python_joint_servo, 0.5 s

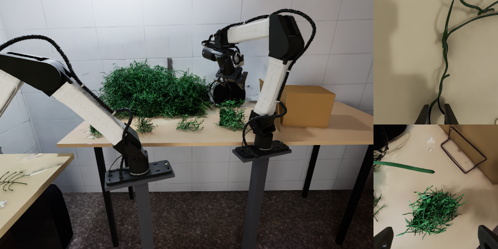R joints 18 78 71 -73 37 76, 269 -247 266, 31 -53 -79, -87 -50 0, 93. L joints 91 128 78 -22 3 8, 3 693 17, 5 32 -95, 99 -13 1, 17. Camera -587 265 471, 88 -29 -38, -32 -95 -1
right.servo_j([0.322, 1.368, 1.236, -1.280, 0.645, 1.318])
right.gripper.move(0.093)
left.servo_j([1.585, 2.227, 1.359, -0.379, 0.053, 0.131])
left.gripper.move(0.017)

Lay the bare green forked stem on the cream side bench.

right.servo_j([0.322, 1.368, 1.237, -1.282, 0.645, 1.316])
right.gripper.move(0.094)
left.servo_j([1.595, 2.245, 1.384, -0.293, 0.083, 0.161])
left.gripper.move(0.039)
